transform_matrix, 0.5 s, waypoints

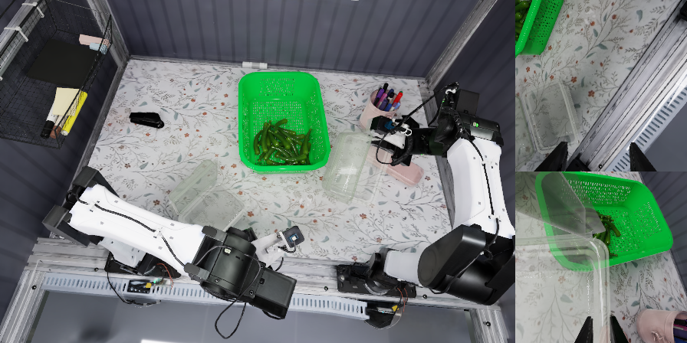R 293 -250 229, 42 63 -65, 90 -21 39, 12. L 4 15 202, 46 -20 -87, -79 -53 -30, 49. Camera -158 12 854, 48 2 -88, 8 -100 2
right matrix: -0.111 0.899 0.424 0.293 0.745 -0.208 0.634 -0.250 0.658 0.386 -0.646 0.229; gripper: 0.012
left matrix: 0.403 -0.792 0.458 0.004 -0.824 -0.532 -0.196 0.015 0.399 -0.298 -0.867 0.202; gripper: 0.049

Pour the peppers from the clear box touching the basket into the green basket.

right matrix: 0.089 0.995 -0.035 0.260 0.753 -0.044 0.657 -0.265 0.652 -0.085 -0.753 0.102; gripper: 0.000
left matrix: 0.403 -0.792 0.457 0.004 -0.824 -0.532 -0.196 0.015 0.398 -0.298 -0.867 0.203; gripper: 0.050
